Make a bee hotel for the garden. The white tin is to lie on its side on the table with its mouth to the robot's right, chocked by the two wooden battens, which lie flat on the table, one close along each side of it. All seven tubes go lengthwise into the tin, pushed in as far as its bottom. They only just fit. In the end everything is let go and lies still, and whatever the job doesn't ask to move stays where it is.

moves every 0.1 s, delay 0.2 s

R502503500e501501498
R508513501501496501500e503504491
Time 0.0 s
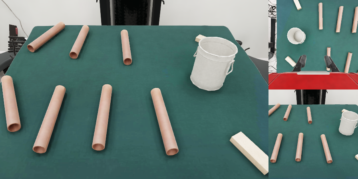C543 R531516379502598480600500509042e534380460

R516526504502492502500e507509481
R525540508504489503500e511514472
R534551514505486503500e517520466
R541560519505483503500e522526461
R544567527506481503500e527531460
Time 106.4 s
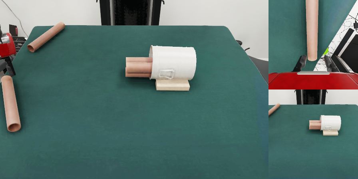C543 R421593355500600499589501547041e460446400

R501512500
R501512500
R501508501501500500473
R501503501501500500473
R500501500500500500485
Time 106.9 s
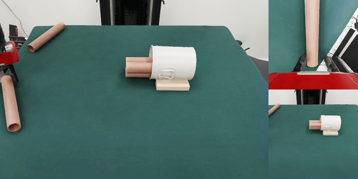C543 R421598355500600500589500546030e459450399

R500500501500500500489
R500500501500500500489
R501500501500500500489
R501488501
R500476500
R503460509499495501490
R508450521498490501490
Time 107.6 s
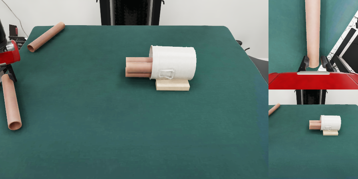C543 R422595356500600500589499546026e460445401

R513450533498486501490
R513453538497483502490
R516456541497482502490
R516456541497482501490
R508472524498490501490
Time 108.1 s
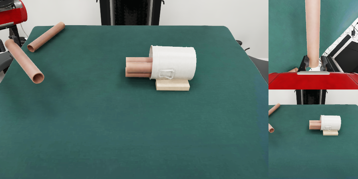C543 R429574372498600497572504570026e461423410

R500488508
R499497499
hold
hold
hold
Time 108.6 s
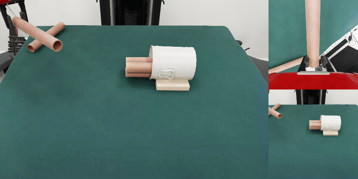C543 R431567378497600495565506576026e463413417

hold
R512506498499494500490e503502497
R542521493498480501490e515509487
R580537493497464502490e530516476
R607543496496455502490e542521471
R607538505496458501490e544520473
R578525509498472501490e533514482
R538513510501490500490e517507491
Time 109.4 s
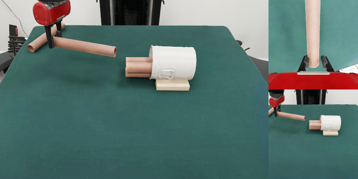C543 R464581374498599483510517598026e471417411

R509502497500495500490
R500500497
hold
hold
hold
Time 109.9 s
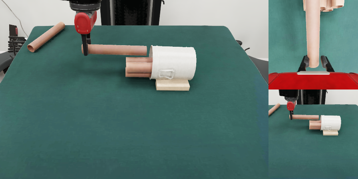C543 R473584376500599484501516599026e478420407

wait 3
R505502499497500501490
R510503498494500501490
R516503503497499501490
R517502504
R517501502
R517500502
R517500502
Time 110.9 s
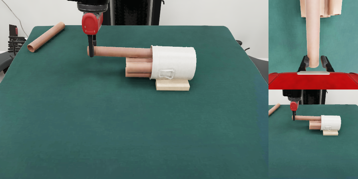C543 R479584375499598479501521598026e483420406

R517500501
R517501501
R517501502
R517500502
R516500502
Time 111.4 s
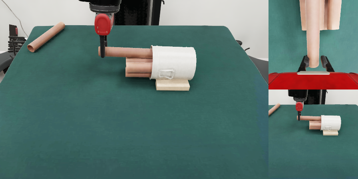C543 R486585375499598479501521598026e491420405

R516500501
R515501501
R511500502
R510500502
R510500501
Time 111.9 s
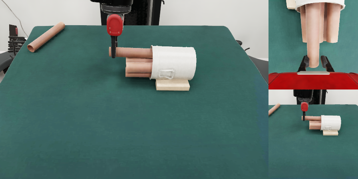C543 R493585375499598479500521598026e498421404

R511500501
R510501502
R508501502
R508501502
R507500502
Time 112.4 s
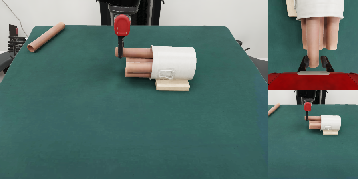C543 R497585375499598479500521598026e502421404

R505500502
R504501502
R504501502
R505502502
R505502502
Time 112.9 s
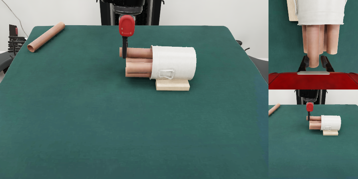C543 R500585376499598479500521598026e505421404

R504501502
R504501502
R504501502
R504501502
R504501502
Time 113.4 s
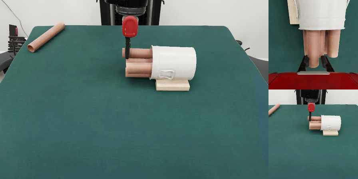C543 R502586376499598479500521598026e507421404

R504501502
R503501502
R503500502
R503500502
R504500502
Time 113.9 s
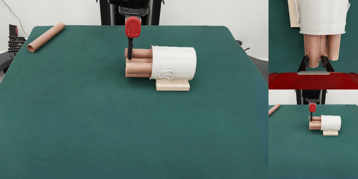C543 R503586376499598479500521598026e509422404

R503500501
R502500501
hold
hold
hold
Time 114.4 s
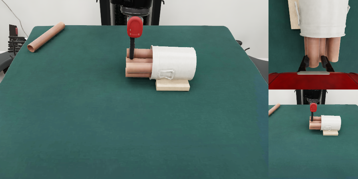C543 R504586376499598479500521598026e510422404

hold
hold
hold
R500500501500500499514
R500500501500500499508
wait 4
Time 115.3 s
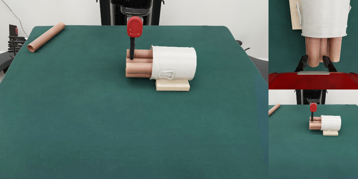C543 R504586377499598479501521598034e509421404

hold
R499489502
R498479505
R497475508500505500509
R498476510500510499509
R499486508501506500505
R499495503
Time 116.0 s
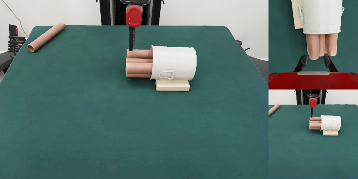C543 R504578380499598479507521598041e509415408

hold
hold
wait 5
R494501502500504499500e493500499
R476504508501513498500e478502497
R451508518502526496500e456505495
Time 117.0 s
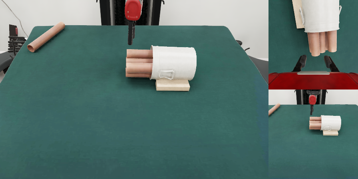C543 R503576380498598480510520597041e506413409

R429513530504538495500e434508495
R414516543505547494500e416511499
R409517557505554493500e404512506
R410518570506558493500e397513516
R415516573505557494500e398514525
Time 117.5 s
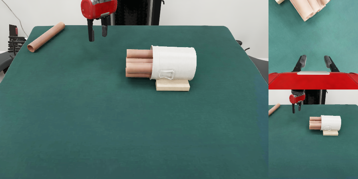C543 R472582395496599487572512568041e479416410

R428515578505557494500e403513533
R440513573505550495500e413513538
R455510565504543495500e427511538
R471508553503533496500e445509533
R478505532502518499500e466506522
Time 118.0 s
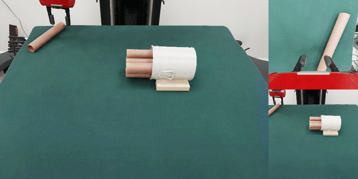C543 R441588428499600498598501482041e440422422

R490502515501508499500e485503510
R501501507501503499500
R498501500
hold
hold
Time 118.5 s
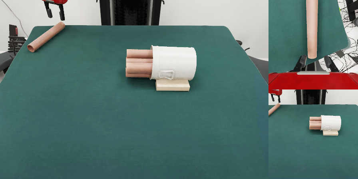C543 R435590436500600500594500467041e428424429

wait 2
R500504500
R500508500
R501511500
R502512500
R502511500
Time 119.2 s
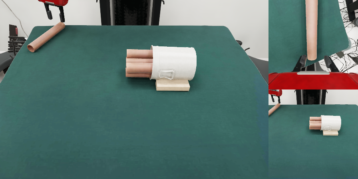C543 R435592436500600500594500466041e427426428

R502511500
R501511499
R502512499
R502507499500500500473
R502503500500500499473
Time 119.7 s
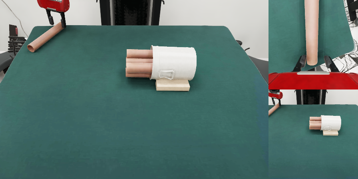C543 R435598436499600500594501466041e425431426

R501500499500500500485
R500500499500500500489
R500500499500500500489
R500500500500500500489
R500488500
R500476500
R496466490499495500490
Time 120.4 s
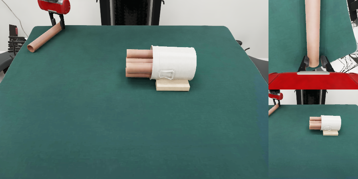C543 R436597436500600501594500466026e427430426

R493463481499490500490
R490465470499485501490
R489469465499480502490
R491482475499487502490
R496493488499496502490
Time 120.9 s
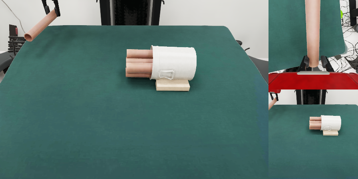C543 R434581428502600501599499486026e436417428

R501498498
hold
hold
hold
hold
